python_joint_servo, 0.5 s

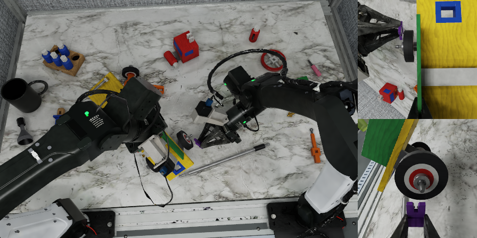R joints 26 106 57 -44 -60 -66, 198 -43 72, -41 77 -49, 89 22 -40, 20. L joints -47 74 60 -49 2 104, 207 73 165, 28 -37 -89, -41 79 -46, 4. Camera -24 27 790, 38 -1 -93, -5 -100 -1
right.servo_j([0.457, 1.850, 1.002, -0.760, -1.051, -1.154])
right.gripper.move(0.020)
left.servo_j([-0.818, 1.286, 1.055, -0.857, 0.041, 1.816])
left.gripper.move(0.004)

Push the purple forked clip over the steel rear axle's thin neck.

right.servo_j([0.454, 1.871, 1.037, -0.764, -1.098, -1.169])
right.gripper.move(0.000)
left.gripper.move(0.000)
